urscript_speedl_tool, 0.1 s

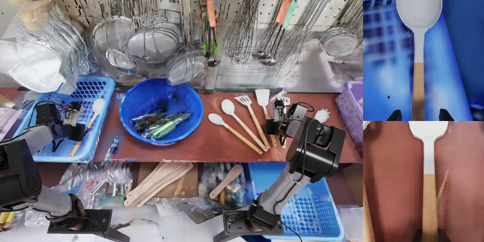R 427 810 528, 1 78 63, 100 -1 -1, 17. L -411 769 471, 15 80 58, 97 -1 -24, 40. Camera 825, 1 83 56, 100 -2 0

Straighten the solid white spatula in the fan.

speedl(in_tool([0.000, 0.000, 0.000, 0.00, 0.00, 0.00]), a=5) # right
rq_move(255) # right
speedl(in_tool([0.000, 0.000, 0.000, 0.00, 0.00, 0.00]), a=5) # left
rq_move(146) # left
